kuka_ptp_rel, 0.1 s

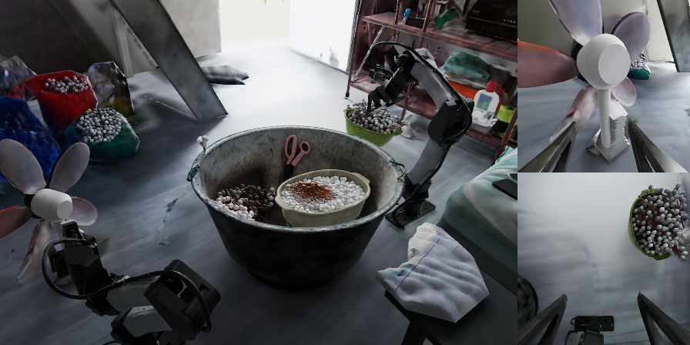R joints -13 76 98 -85 -5 -11, 269 -542 305, 47 -1 -88, -2 -100 1, 92. L joints 31 40 4 36 26 6, 276 577 198, 100 9 2, 9 -99 -10, 67. Camera -609 543 935, 69 -44 -58, -53 -85 0

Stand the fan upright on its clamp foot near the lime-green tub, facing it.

L: PTP_REL {A1 -0.37, A2 3.85, A3 0.65, A4 2.59, A5 -0.25, A6 -0.11}
L: GRIP(65.9)
